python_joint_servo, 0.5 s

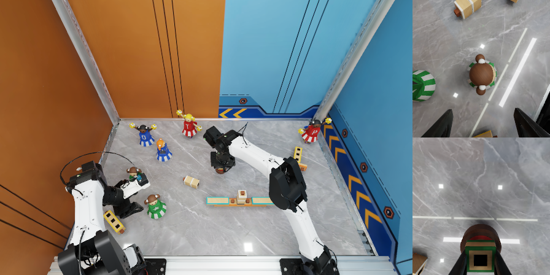R joints 39 133 119 -65 8 37, 399 -7 63, 22 1 -97, 2 -100 0, 30. L joints 28 70 55 -75 30 89, 200 316 135, 23 -45 -86, -87 -49 2, 71. Camera -122 63 883, 64 0 -77, 0 -100 0
right.servo_j([0.687, 2.324, 2.072, -1.128, 0.136, 0.648])
right.gripper.move(0.030)
left.servo_j([0.491, 1.230, 0.956, -1.312, 0.525, 1.549])
left.gripper.move(0.071)

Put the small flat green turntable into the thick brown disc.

right.servo_j([0.727, 2.283, 1.985, -1.053, 0.172, 0.718])
right.gripper.move(0.000)
